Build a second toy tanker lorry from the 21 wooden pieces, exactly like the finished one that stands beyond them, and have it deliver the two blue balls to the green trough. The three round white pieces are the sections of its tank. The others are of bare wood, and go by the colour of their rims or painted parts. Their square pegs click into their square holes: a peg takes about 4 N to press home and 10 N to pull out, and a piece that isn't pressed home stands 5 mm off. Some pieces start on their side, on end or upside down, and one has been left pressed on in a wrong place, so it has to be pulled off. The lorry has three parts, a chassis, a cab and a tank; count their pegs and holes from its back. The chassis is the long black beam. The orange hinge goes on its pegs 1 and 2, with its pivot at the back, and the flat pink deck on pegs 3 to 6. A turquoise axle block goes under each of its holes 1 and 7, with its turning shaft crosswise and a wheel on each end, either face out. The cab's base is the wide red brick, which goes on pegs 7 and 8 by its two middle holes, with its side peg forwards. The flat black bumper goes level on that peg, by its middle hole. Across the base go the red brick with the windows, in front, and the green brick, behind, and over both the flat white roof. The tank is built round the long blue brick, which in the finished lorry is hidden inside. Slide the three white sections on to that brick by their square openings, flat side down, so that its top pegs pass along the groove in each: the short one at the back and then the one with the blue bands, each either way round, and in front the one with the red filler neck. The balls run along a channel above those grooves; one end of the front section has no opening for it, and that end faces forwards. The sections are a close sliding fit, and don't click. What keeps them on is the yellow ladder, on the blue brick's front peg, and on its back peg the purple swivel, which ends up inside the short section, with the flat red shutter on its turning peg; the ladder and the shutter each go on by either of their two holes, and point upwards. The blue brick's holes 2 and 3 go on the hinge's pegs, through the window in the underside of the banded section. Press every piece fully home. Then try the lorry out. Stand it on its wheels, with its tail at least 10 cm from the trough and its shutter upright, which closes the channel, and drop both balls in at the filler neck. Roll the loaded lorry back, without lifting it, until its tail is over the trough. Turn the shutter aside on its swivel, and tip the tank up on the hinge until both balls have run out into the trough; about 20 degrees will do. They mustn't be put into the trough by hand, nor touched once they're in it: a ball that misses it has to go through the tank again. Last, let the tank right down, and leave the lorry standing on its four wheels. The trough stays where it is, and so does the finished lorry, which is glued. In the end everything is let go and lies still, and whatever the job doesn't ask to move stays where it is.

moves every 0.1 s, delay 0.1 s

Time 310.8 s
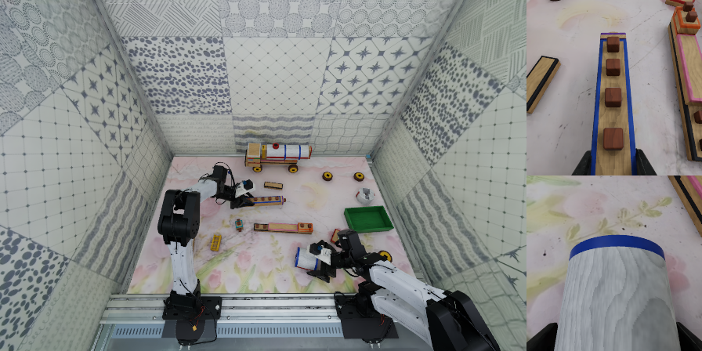C550 R549715317426565517524502597087 L493708381582556506507500400031

R498496504503500501500
R498497503
R499498502
R499498502
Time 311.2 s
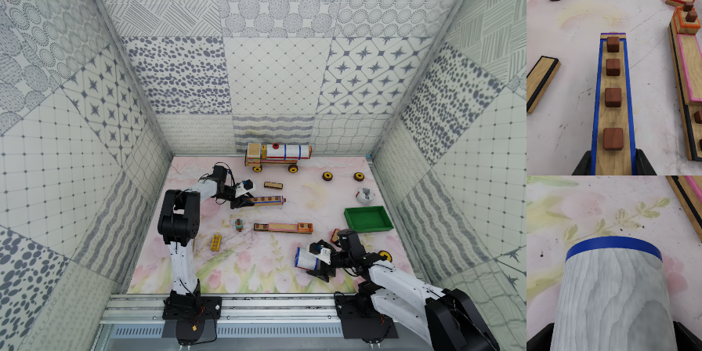C550 R549715317426565518525501597087 L493708381582556506507500400031

R499498501
hold
hold
hold
